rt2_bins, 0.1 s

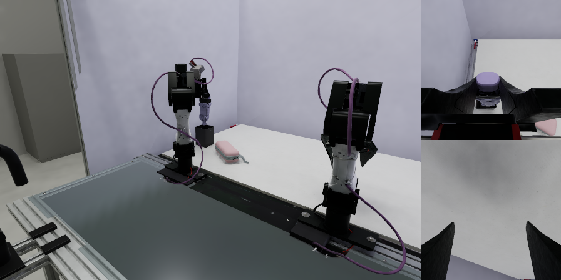R 214 -263 134, 40 21 -89, -66 74 -13, 93. L 306 457 274, 99 -2 -15, -1 -100 2, 39. Camera -708 -440 511, 72 61 -34, 65 -76 0

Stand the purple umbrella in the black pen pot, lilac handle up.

0 128 128 128 128 128 128 0 128 129 124 126 128 129 255
